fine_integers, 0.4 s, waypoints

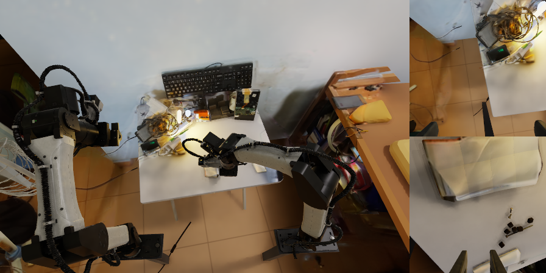R 275 -55 59, 26 -10 -96, 96 -8 27, 24. L 275 355 301, 47 -1 -88, 1 -100 2, 94. Camera -106 37 848, 56 0 -83, -3 -100 -2
27466,-5506,5892,21371,19390,1836,2360,27472,35458,30113,30350,153,7500,9400

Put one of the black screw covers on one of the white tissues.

31210,-7683,7256,25767,16272,1562,2430,27468,35453,30125,30346,152,7505,9400
